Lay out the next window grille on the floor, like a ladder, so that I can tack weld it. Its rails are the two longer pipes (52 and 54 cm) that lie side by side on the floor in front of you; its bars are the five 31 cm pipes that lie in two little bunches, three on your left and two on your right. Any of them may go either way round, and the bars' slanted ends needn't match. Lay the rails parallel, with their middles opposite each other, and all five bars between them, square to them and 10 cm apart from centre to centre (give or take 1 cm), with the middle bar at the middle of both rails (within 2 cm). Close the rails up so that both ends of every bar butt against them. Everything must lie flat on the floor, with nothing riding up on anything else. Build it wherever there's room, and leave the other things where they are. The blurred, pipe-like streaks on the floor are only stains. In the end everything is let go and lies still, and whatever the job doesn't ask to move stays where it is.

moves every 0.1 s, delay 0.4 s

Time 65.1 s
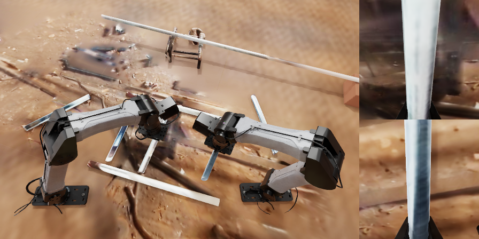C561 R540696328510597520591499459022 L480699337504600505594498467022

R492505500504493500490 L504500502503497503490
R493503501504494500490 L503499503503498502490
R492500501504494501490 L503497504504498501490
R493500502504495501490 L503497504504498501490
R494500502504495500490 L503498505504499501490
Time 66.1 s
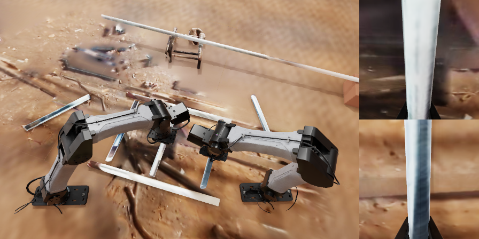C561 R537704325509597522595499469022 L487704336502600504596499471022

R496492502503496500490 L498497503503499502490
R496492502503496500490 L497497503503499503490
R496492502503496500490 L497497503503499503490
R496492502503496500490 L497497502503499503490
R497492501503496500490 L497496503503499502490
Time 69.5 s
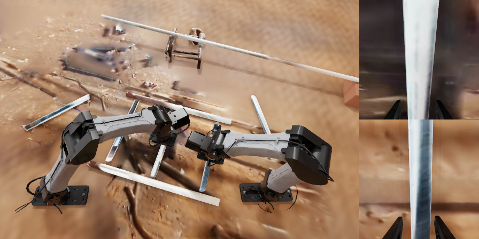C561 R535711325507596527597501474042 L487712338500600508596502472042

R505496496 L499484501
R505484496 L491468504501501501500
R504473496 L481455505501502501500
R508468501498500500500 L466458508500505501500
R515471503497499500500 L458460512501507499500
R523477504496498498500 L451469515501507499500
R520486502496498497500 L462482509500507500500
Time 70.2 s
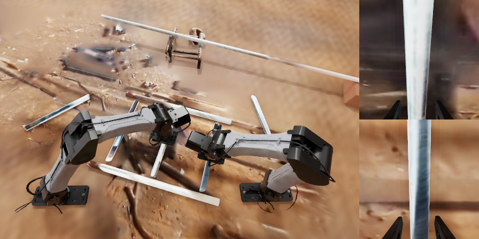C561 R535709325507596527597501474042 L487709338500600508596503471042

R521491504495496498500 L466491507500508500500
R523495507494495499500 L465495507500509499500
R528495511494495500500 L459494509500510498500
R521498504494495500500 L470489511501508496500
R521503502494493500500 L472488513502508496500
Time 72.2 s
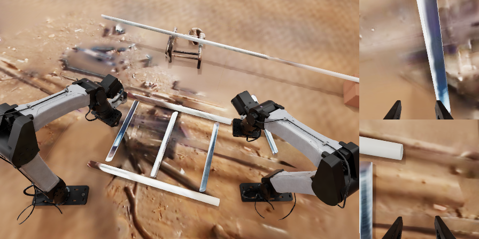C561 R568695344505598519599497490042 L427698356500600506586503448042

R508502514498492505500 L472494507502510497500
R510502515498491505500 L471495506501511497500
R516501519498492505500 L464495508501512497500
R511502515499493505500 L471495506501509497500
R509502513499492505500 L473494506501510497500
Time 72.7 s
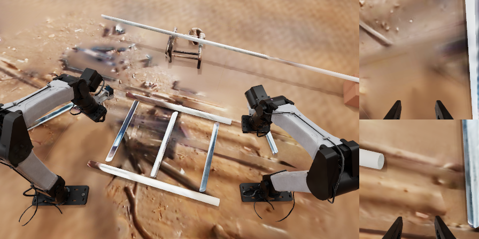C561 R576696347505599516600496496042 L415698360501600506582503443042

R509502514499492506500 L472494507501511497500
R514502518498493506500 L465494510501512496500
R509502513499494506500 L472495509501509497500
R507502511498494505500 L473498508500510497500
R507503510498494505500 L472500508499511497500
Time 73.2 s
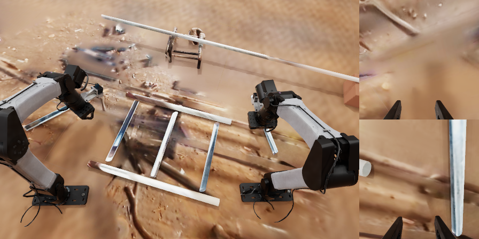C561 R584696352504599514600495503042 L402698363502600506577502436042

R511503514498494505500 L466500510499512497500
R507504509498496506500 L473499508499509497500
R507504508498495506500 L474499507499510497500
R507504509498495506500 L473499507499511496500
R508505510498496506500 L473500508499510496500
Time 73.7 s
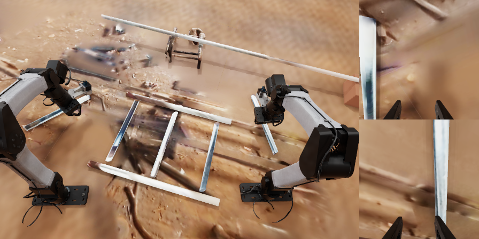C561 R591696357504599512600495508042 L387697368503600506572502430042

R508506510498496506500 L470501507499509497500
R506507508498496506500 L476502505499509497500
R504507507499496506500 L480502505500509496500
R500506504499497506500 L487501502500507496500
R498507503500498506500 L490503502500506496500
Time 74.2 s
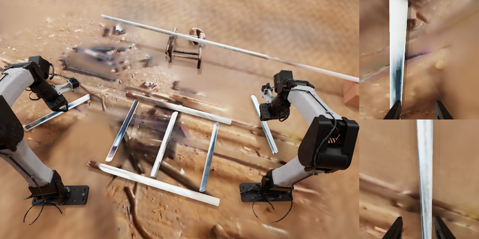C561 R598696362503599510599495513042 L372697372503600505566502425042

R497507504500499506500 L493504502499505496500
R498508505500499506500 L493504503500505496500
R498509506500499506500 L493505502500504496500
R497507506501500506500 L495503501500503496500
R496507506502500506500 L498504503500502496500
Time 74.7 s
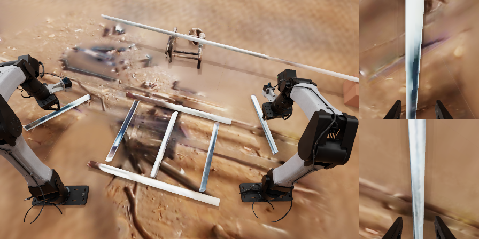C561 R601697363503600508598496517042 L365698374503600505561502421042

R495507506502501506500 L500507503500502496500
R495509505502501506500 L501509501500502496500
R495510503501501506500 L501507501501501496500
R495509502501501506500 L501505501501501496500
R495509501500501506500 L502505500501501496500
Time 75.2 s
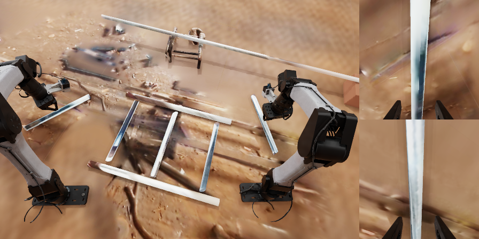C561 R602699363503600507598496518042 L362700375503600504559501419042

R494509500500501506500 L502505499500501496500
R494509499500501506500 L503505499500501496500
R494509499500501506500 L503505498500501496500
R494508499499501506500 L503505498500501496500
R494509498499501506500 L503505498500500496500
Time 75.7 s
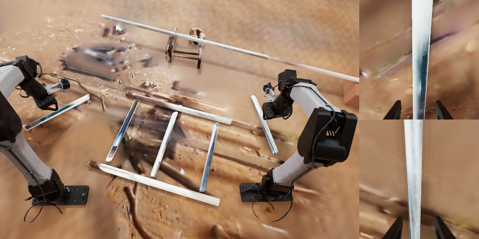C561 R602699364503600509598495518042 L362700375503600504559502419042

R494508498499501506500 L503505498500500496500
R494508498499501506500 L503505498500500496500
R494508498499501506500 L503505498500500496500
R494508498499501506500 L503505497499500496500
R494508498499501506500 L503505497499500496500
R495508498499501506500 L503505497499500496500
R496506499500501504500 L503505497499500496500
R497503500 L503505497499500496500
R498501501 L503505497499501496500
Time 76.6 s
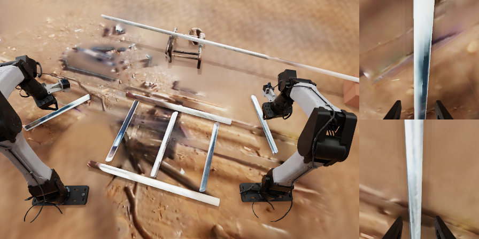C561 R602700365502600509598496518042 L362700376503600505558502419042

L503504497499501497500
L502503498
L502501498
L502501498
L502501498
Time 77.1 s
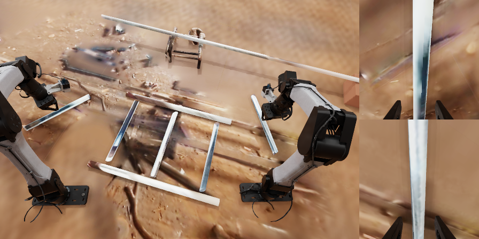C561 R601701364499600508598500518042 L362701376505600505559501419042

L502501498
L501501498
L501501498
L501501498
L501501498
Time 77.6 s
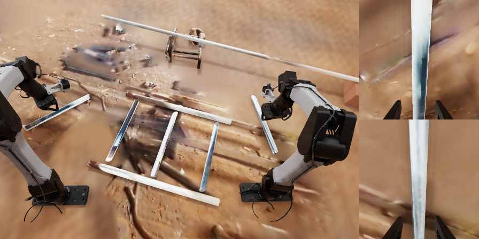C561 R600701364498600508598500518042 L362701375506600505558500419042

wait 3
R500506499 L500506499
R500513499 L500513499
R500519499 L499520500
R501522501 L498523503
R501523503 L497523506
R501522504 L497520507503499501500
R502518506 L497517508504499501500
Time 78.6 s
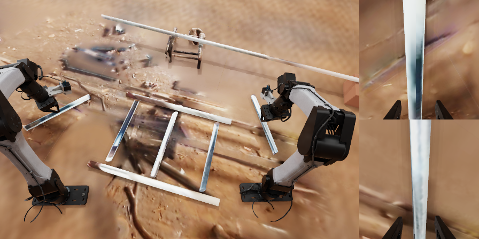C561 R600704363498600508598501518042 L363704374507600503558498419042

R502516506 L497515507504499501500
R501513505 L497512507503499501500
R501512504 L497513507503499501500
R501510502500500500460 L497513506502499501460
R501510502500500500460 L497512505502499501460
